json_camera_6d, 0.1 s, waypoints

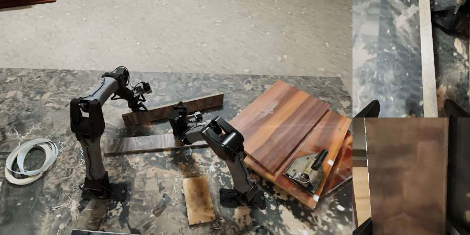R 31 -47 1016, 10 -65 76, 8 76 64, 79. L -171 -68 977, 62 40 68, 23 73 -64, 78. Camera 897, 0 -51 -86
{"right": {"position": [0.031, -0.047, 1.016], "rotation": [0.991, 0.005, -0.133, 0.082, 0.763, 0.641], "gripper": 0.079}, "left": {"position": [-0.171, -0.068, 0.977], "rotation": [0.748, -0.556, -0.363, 0.233, 0.731, -0.641], "gripper": 0.078}}

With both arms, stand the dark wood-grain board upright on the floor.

{"right": {"position": [0.028, -0.050, 1.021], "rotation": [0.992, 0.005, -0.123, 0.077, 0.751, 0.655], "gripper": 0.055}, "left": {"position": [-0.167, -0.052, 0.972], "rotation": [0.704, -0.633, -0.323, 0.223, 0.629, -0.745], "gripper": 0.075}}
